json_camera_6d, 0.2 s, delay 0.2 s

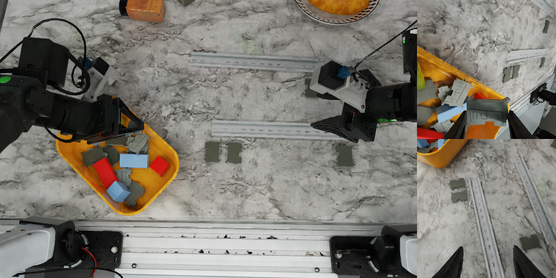R 202 -52 613, -64 2 77, 29 -92 27, 55. L -150 -22 655, 65 15 75, 76 -19 -62, 46. Camera 712, -5 -30 -95
{"right": {"position": [0.202, -0.052, 0.613], "rotation": [-0.710, -0.397, -0.582, 0.294, -0.917, 0.268], "gripper": 0.055}, "left": {"position": [-0.150, -0.022, 0.655], "rotation": [-0.045, -0.970, 0.237, 0.761, -0.187, -0.621], "gripper": 0.046}}

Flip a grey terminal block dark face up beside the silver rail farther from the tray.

{"right": {"position": [0.146, -0.070, 0.585], "rotation": [-0.377, -0.464, -0.801, 0.316, -0.878, 0.359], "gripper": 0.055}, "left": {"position": [-0.103, -0.061, 0.610], "rotation": [-0.143, -0.931, 0.336, 0.439, -0.364, -0.821], "gripper": 0.036}}
